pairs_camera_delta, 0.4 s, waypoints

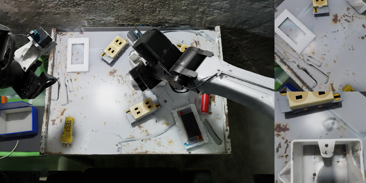R 28 -71 827, -30 -12 95, 77 -61 17, 83. L -224 -46 715, 42 -8 91, 68 69 -25, 58. Camera 1504, -3 -31 -95

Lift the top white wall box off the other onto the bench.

R: position x=+1 y=+1 z=+17 rotation rx=-0.8 ry=+0.0 rz=-0.9 grip=-1 | L: position x=+0 y=-1 z=+0 rotation rx=+0.0 ry=-0.2 rz=+0.2 grip=+1
